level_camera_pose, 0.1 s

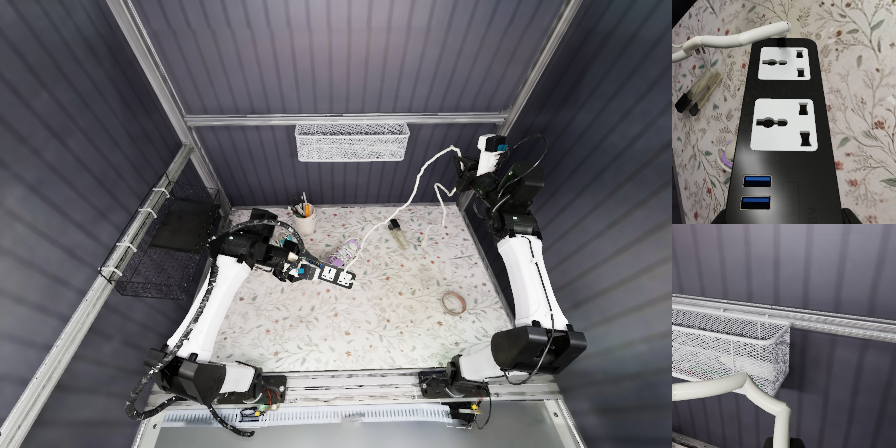R 336 422 567, -34 -3 94, 94 -2 34, 6. L -77 621 346, 72 68 14, -35 53 -77, 49. Camera 912, 0 78 63, 100 1 0
R584605392466497594594498534006 L481655336572568514465553423049

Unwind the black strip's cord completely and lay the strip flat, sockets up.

R591599394469490594595501532000 L476657339559570541488558419038
